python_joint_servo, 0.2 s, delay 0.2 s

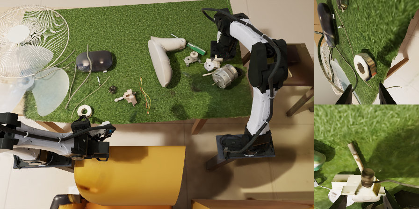R joints 10 122 92 -62 1 17, 390 -328 37, -2 -1 -100, -11 -99 1, 48. L joints -91 85 30 -46 -51 -13, 128 242 47, 78 10 -62, -62 -7 -78, 36. Camera -168 -25 1036, 34 -2 -94, -5 -100 1
right.servo_j([0.181, 2.136, 1.610, -1.078, 0.011, 0.295])
right.gripper.move(0.048)
left.servo_j([-1.590, 1.491, 0.530, -0.794, -0.885, -0.219])
left.gripper.move(0.036)

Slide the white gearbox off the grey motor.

right.servo_j([0.183, 2.203, 1.723, -1.124, 0.010, 0.097])
right.gripper.move(0.030)
